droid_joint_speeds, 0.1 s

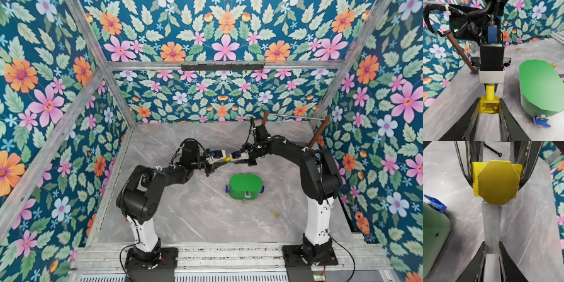R joints 19 117 84 -33 -40 -83, 401 -54 88, 7 70 -71, 92 23 32, 19. L joints -23 105 52 31 48 35, 367 8 151, 27 -93 -26, -94 -18 -30, 28. Camera -114 71 888, 63 0 -78, -2 -100 -1

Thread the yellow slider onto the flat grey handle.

[0.00, 0.01, 0.01, 0.01, 0.00, 0.01, 1.00, -0.01, 0.06, 0.00, 0.09, 0.01, -0.03, 1.00]
